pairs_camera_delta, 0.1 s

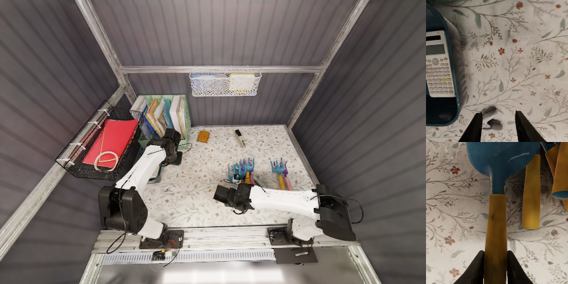R 109 295 701, 4 33 94, 99 9 -7, 24. L -219 108 751, -13 38 91, 99 11 9, 39. Camera 796, -1 -63 -78

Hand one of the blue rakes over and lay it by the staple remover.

R: position x=-4 y=-21 z=-35 rotation rx=-4.6 ry=-6.1 rz=+7.9 grip=-20 | L: position x=+18 y=+9 z=-18 rotation rx=+0.9 ry=+4.3 rz=+1.8 grip=+1
